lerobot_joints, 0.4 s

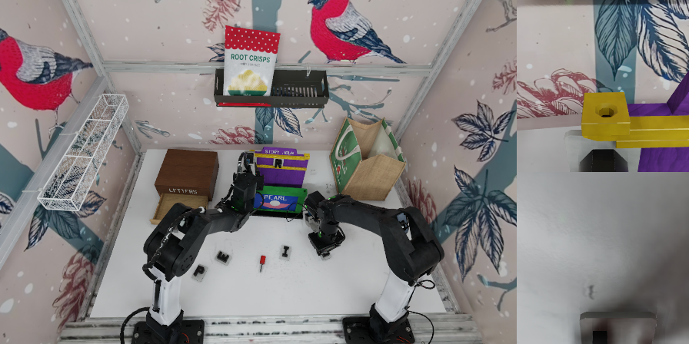R joints 27 104 62 -56 0 5, 244 -184 21, -14 -5 -99, 37 -93 0, 29. L joints -35 112 61 43 -27 -4, 495 67 189, 98 -11 -14, -11 -99 0, 23. Camera -128 72 919, 63 -3 -78, -2 -100 2
{"right_j1.pos": 26.6, "right_j2.pos": 103.8, "right_j3.pos": 61.9, "right_j4.pos": -55.7, "right_j5.pos": 0.1, "right_j6.pos": 4.7, "right_grip.pos": 31, "left_j1.pos": -34.7, "left_j2.pos": 111.9, "left_j3.pos": 61.2, "left_j4.pos": 43.0, "left_j5.pos": -27.0, "left_j6.pos": -3.9, "left_grip.pos": 25}

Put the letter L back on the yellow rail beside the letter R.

{"right_j1.pos": 27.0, "right_j2.pos": 103.6, "right_j3.pos": 62.0, "right_j4.pos": -56.0, "right_j5.pos": 0.1, "right_j6.pos": 4.7, "right_grip.pos": 31, "left_j1.pos": -34.8, "left_j2.pos": 112.9, "left_j3.pos": 61.9, "left_j4.pos": 43.1, "left_j5.pos": -28.6, "left_j6.pos": -4.1, "left_grip.pos": 0}
